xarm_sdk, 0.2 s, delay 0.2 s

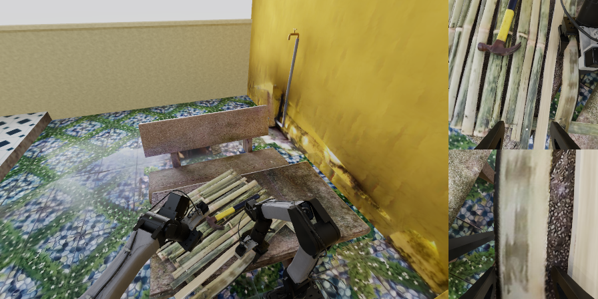R 176 -149 29, -21 39 -90, 89 46 -1, 60. L 211 54 214, 27 -45 -85, -86 -51 -1, 52. Camera -226 77 901, 78 -23 -59, -29 -96 0
right.set_servo_cartesian([175.7, -148.6, 28.5, -179.3, -26.2, 116.8])
right.set_gripper_position(558)
left.set_servo_cartesian([211.0, 53.5, 214.2, -179.6, -31.9, -59.4])
left.set_gripper_position(476)

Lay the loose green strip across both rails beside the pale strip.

right.set_servo_cartesian([177.0, -150.0, 68.0, -179.1, -25.9, 116.0])
right.set_gripper_position(550)
left.set_servo_cartesian([211.0, 53.6, 214.2, -179.6, -31.9, -59.4])
left.set_gripper_position(480)
